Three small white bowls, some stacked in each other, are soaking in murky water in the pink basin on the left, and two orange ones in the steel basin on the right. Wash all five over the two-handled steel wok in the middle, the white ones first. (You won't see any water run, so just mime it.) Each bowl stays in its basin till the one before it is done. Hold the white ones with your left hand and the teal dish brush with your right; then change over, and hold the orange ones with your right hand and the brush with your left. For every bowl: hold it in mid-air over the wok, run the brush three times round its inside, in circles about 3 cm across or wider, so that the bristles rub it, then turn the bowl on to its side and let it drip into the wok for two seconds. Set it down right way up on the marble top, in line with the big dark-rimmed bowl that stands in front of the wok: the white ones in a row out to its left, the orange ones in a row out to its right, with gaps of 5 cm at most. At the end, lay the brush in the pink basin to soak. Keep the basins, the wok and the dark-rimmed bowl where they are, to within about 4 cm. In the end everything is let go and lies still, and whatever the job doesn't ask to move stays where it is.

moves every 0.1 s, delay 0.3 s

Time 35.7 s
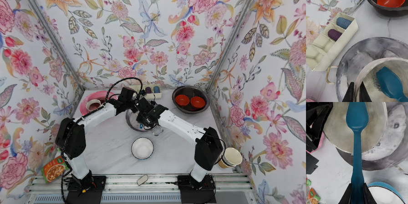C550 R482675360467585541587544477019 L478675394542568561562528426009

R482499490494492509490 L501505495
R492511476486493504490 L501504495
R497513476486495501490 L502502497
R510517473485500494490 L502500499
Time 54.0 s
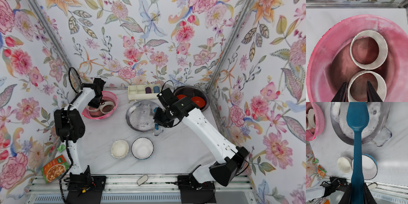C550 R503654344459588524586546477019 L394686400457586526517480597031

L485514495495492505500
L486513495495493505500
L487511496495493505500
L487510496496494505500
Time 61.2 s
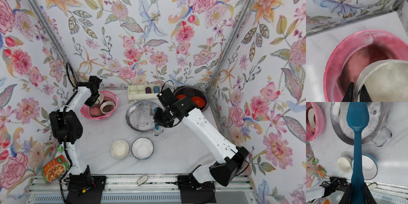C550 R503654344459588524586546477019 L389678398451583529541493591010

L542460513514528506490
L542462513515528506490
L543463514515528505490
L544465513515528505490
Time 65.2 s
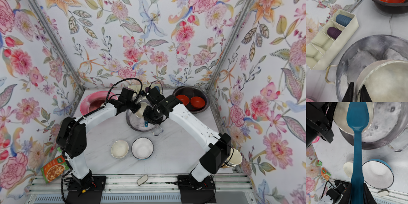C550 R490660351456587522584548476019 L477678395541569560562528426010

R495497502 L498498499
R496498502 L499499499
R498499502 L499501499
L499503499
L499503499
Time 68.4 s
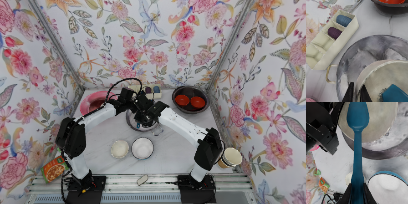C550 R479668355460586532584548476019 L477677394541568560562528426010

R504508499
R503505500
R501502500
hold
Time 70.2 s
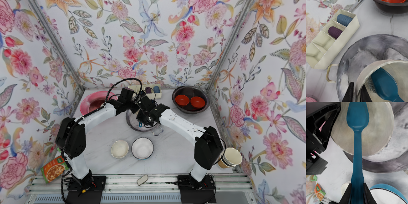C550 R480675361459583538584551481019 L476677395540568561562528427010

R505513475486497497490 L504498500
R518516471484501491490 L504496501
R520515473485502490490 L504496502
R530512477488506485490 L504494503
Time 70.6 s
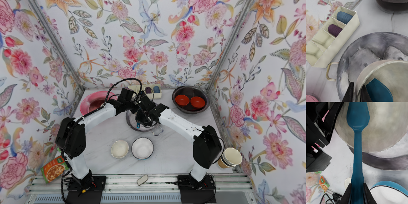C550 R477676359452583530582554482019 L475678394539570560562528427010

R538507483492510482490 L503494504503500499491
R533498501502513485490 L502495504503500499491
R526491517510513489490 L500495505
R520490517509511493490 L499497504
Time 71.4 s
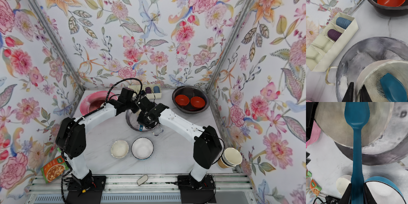C550 R482678357463588530587544478019 L478676395543567561561528426010

R475485508505493513490 L498504497
R480495493496492510490 L498504497
R487506479488491506490 L499503497
R493508480488494503490 L500502498
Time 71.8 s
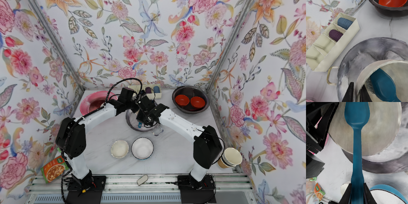C550 R480676362459583536584550481019 L477676395542567562562529427010

R508512475486498496490
R521515472484502490490 L502498501
R522513475486503489490 L502497502
R527506483492507487490 L501497502
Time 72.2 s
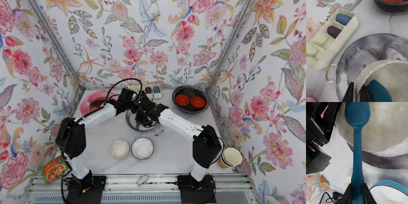C550 R476676359452583529582554483019 L476678394541569560561528426010

R536502488495510483490 L501496504
R532495503503512486490 L501495505
R524488519511513491490 L501495504
R518487518511511494490 L500496504
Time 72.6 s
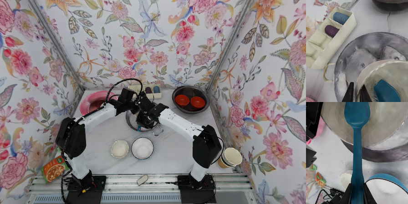C550 R479678355456587523585548479019 L477678393541570558560527425010

R506482525514508501490 L498499502
R494478529515504507490 L498502500
R491479527515503508490 L497504499
R484482516509498511490 L497505498
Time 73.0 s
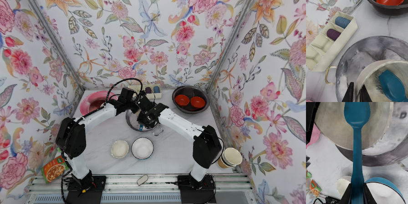C550 R482678358463588530587544478019 L478676394543568560561528426010

R477486506504493513490 L498506496497499501491
R482495491495492510490 L499507495497500501491
R489505477488492505490 L500506495497500501491
R495508477488494502490 L501505496
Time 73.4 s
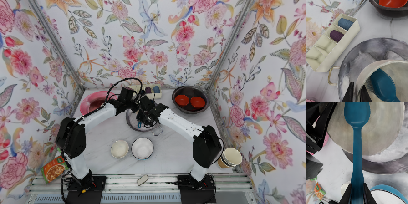C550 R479676362458583536584551481019 L477675395542566562562529427010

R510513473485499494490 L501503498
R524516471484503488490
R524514476486504488490
R529506484492507487490
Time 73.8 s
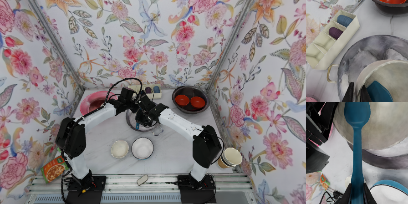C550 R476676358451583527582554482019 L476677395541568561562528427010

R536502489496510484490 L502497503
R530495504504512487490 L502497504
R522487518511512492490 L502497504
R517487519511511494490 L500498504
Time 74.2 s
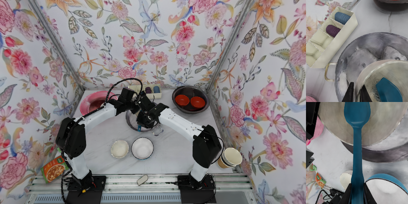C550 R480678355457587523585548479019 L477678393540570559561527426010

R504482525513507501490 L498501502
R491478529515503508490 L497503500
R489478527514503509490 L496505499
R482483515508497511490 L496505498
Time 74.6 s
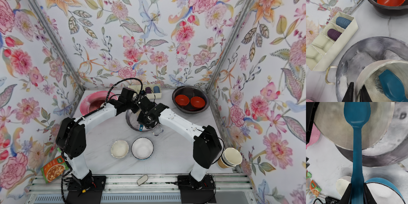C550 R482678358463588530587544478019 L478676394542567561561528426010

R477488504503493513490 L498506496
R483498489494492509490 L499506496497501501491
R491508475486492504490 L500505496497502501491
R496509477487494501490 L502504496
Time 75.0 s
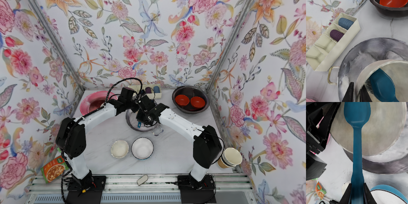C550 R479675362457583536584551481019 L477675395541567562562529428010

R511512474486499494490 L502501499
R520511475486502490490 L502500500
R523510477487504488490
R518490487497506492490 L502497502
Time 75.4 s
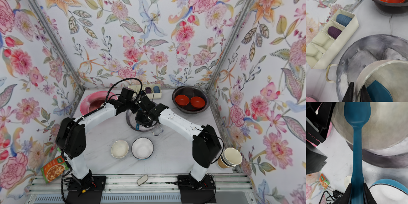C550 R476677358452584526583553482019 L477677394541569560562528426010

R512472497507507496490 L502496504503500499491
R510473499508506498490 L502496505503499498491
R506473499507505500490 L502496504
R504477500505504501490 L500499502
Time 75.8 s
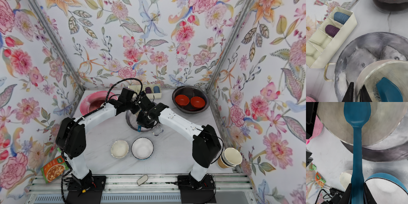C550 R480678355457587522585548479019 L477678393541570558561527425010

R503481500503503501490
R502482499502503501490 L499502499
R501482499502502502490 L498503499
R501484499502502502490 L498503499
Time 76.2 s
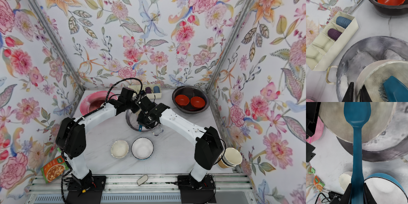C550 R481676355459587527586547478019 L477676394542568560561528426010

R501489498 L498503499
R501495499 L498503499
R500499500 L498503499
L499503499
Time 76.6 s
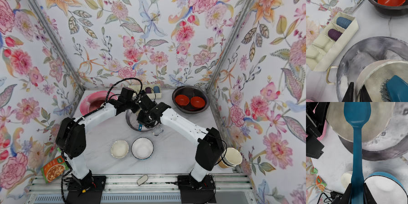C550 R481672355459587529585548478019 L478676394542568561561528426010

L499502499
hold
hold
hold
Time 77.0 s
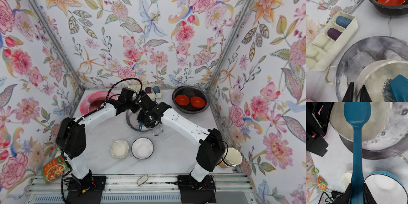C550 R482671355459586529585548477019 L477677394542568560562527426010

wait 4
R504490492495497502490
R510479483489494504490
R512474479487492504490
R523477475488492503490
R532483470488491501490
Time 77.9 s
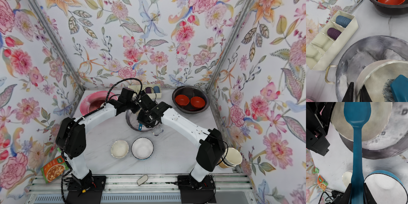C550 R482670354458586528584549477019 L477677394542568560562527426010

R538485466489491500490
R541483471492492500490 L501497500505503501491
R541483475495494501490 L503494501510505502491
R541484479497495501490 L504490502514506502491
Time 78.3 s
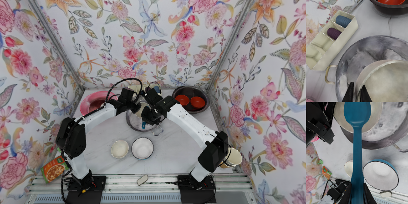C550 R488662350454587518584549476019 L477677394542568560562527426010

R528490482498495501490 L506479505521508501491
R514498485497495500490 L508467507528510500491
R503504488496495500490 L511461507532512500491
R500506490496496500490 L513459508533512500491
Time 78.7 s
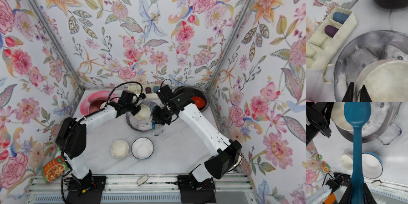C550 R501655346453587516583550476019 L476682393541568561559531425010

R500506492496496500490 L513458509534512500491
R499506493496497500490 L513458508535512500491
R500506494497497500490 L513456506536513500491
R500505496497498500490 L513454504537513500491
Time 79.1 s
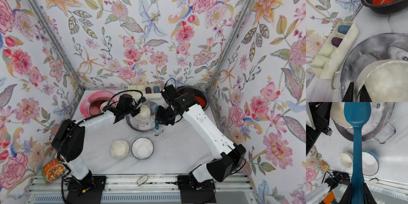C550 R504654345453587515584550477019 L478679393547555569550548428010

R500505497 L514451502537514499491
R500503499 L514450500538514498491
R500503500 L514453498537514498491
R500502501 L513458496536514499491
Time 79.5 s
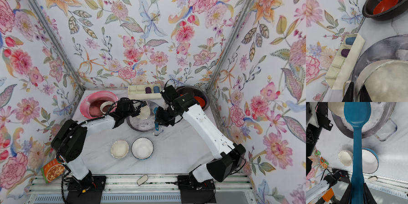C550 R504655343452587512584550479019 L479677394553539575540567437010

L512465496534514500491
L510472496533513501491
L507479496532512501491
L506482495531512501491
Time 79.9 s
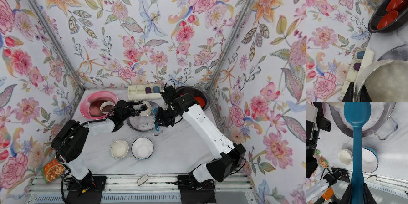C550 R503655342452587511584549479019 L483669393563517576533583454010

L505482495526510501491
L503481496520507500491
L502483497514504499491
L501487499510502499491
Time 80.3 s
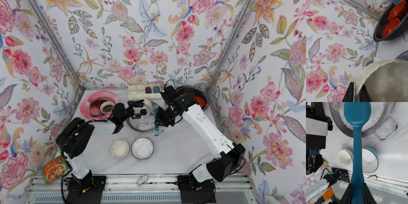C550 R503655343452587511584549479019 L485666392571501570527592472010

L499493500507501499491
L499496501505501499491
L499498501504501499491
L499500502
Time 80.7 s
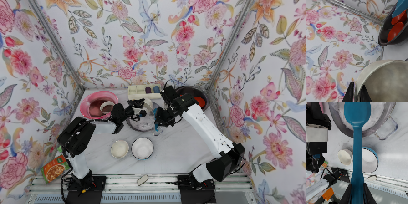C550 R503655343452587511584549478019 L486663391574494567526595481010

hold
hold
hold
hold
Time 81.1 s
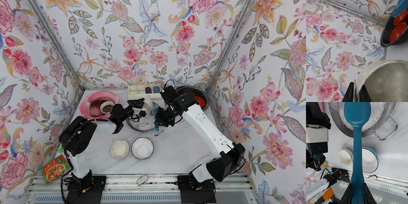C550 R503655343452587511584549478019 L486662391574491566526595484010

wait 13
L488500492493496498491
L475501483488492496491
L473500481487492496491
L467491479487490493491
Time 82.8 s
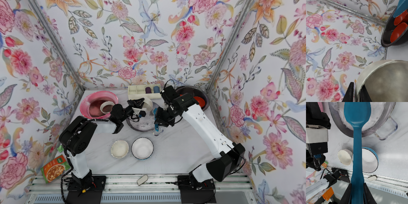C550 R503655343452587511584549478019 L485662391575490566527595484010

L464486479486488491491
L467492481487489493491
L466496480484488493491
L463500479482487493491
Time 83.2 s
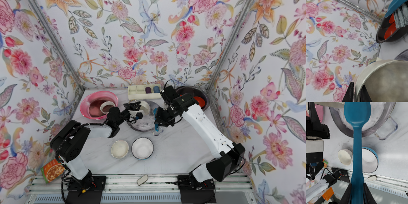C550 R503655343452587511584549478019 L479664385570497571530592474010

L467505481483489494491
L464505480483488494491
L463508479481487493491
L467512481483489495491
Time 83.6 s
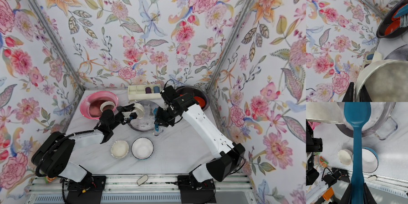C550 R503655343452587511584549478019 L469660378563503577539585465010

L466510479482488494491
L463512477480488494491
L468515479481489495491
L465515477481489495491
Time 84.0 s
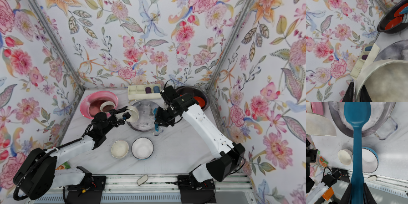C550 R503655343452587511584549478019 L460659372556510582548577458010

L465519475478488495491
L469520478480490496491
L467517476480489495491
L465516475479489495491
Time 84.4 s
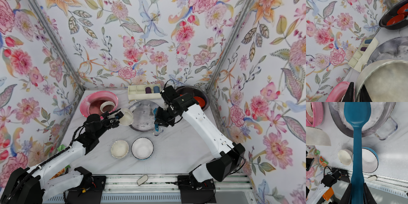C550 R503655343452587511584549478019 L450658366549519585557567453010

L470512478482490496491
L470506476482490494491
L469506474481490493491
L474507477483492494491
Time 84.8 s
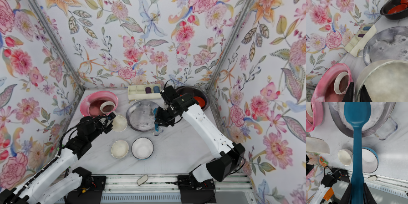C550 R503655343452587511584549478019 L440661360540532586565556449010

L475512474482492493491
L477517471479493492491
L473524468476491491491
L474526466475490490491
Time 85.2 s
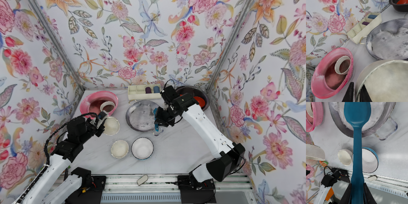C550 R503655343452587511584549478019 L429661355531542585575544451010

L487522472481495492491
L491527472480496491491
L491530471479496490491
L493524476483496491491
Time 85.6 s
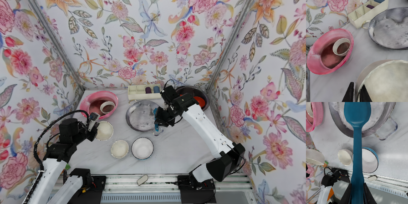C550 R503655343452587511584549478019 L418666348523556579584529454010

L494528476483496491491
L496532476482496490491
L497530479484497491491
L495538479482496492491
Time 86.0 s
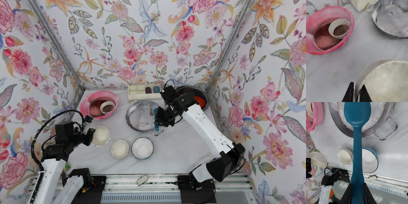C550 R503655343452587511584549478019 L413673342521567571590516459010

L494545478480495491491
L495540480483496492491
L495542480482495492491
L496542481482495491491
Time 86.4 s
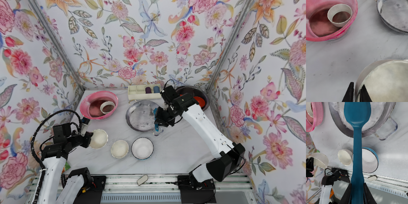C550 R503655343452587511584549478019 L408679339519573565594506466010

L498538482484496492491
L502538484484496492491
L506534488487497492491
L506533490488497493491
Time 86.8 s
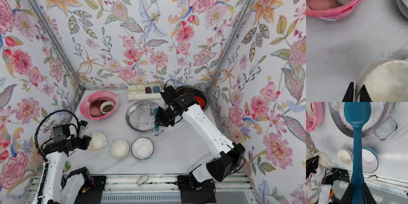C550 R503655343452587511584549478019 L403690337517582555597496476010

L506530490489496493491
L506522489491497495491
L507519488493498496491
L507519487493500497491
